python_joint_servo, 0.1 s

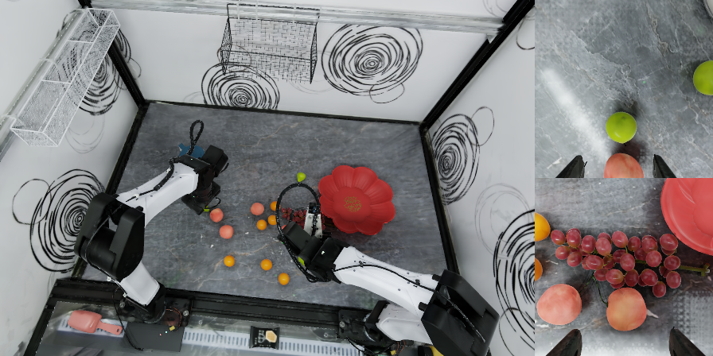R joints 57 82 42 -29 29 51, 225 -112 73, 57 -2 -82, 0 -100 2, 62. L joints -21 100 67 -55 -12 -80, 307 226 71, 10 18 -98, 86 -51 -1, 50. Camera -38 4 896, 48 3 -88, 9 -100 2
right.servo_j([0.990, 1.436, 0.726, -0.506, 0.504, 0.890])
right.gripper.move(0.062)
left.servo_j([-0.361, 1.741, 1.169, -0.959, -0.203, -1.403])
left.gripper.move(0.050)

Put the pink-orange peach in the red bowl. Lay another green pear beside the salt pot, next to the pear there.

right.servo_j([0.979, 1.466, 0.704, -0.446, 0.500, 0.879])
left.servo_j([-0.356, 1.756, 1.144, -0.913, -0.200, -1.395])
left.gripper.move(0.051)
